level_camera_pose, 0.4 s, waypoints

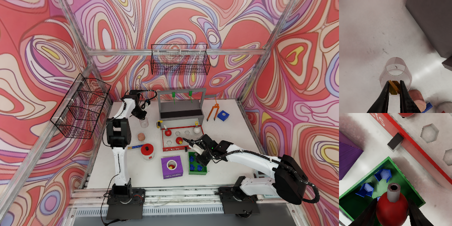R 180 825 332, -24 94 22, 66 0 75, 50. L -202 801 626, 15 97 20, 81 -1 -58, 18. Camera 891, 0 77 64, 100 1 0
R545706333476594522566500575050 L449700406515597520581499442018

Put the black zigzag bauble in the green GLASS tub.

R545706333475594522566500575048 L450702406516597521581499442016
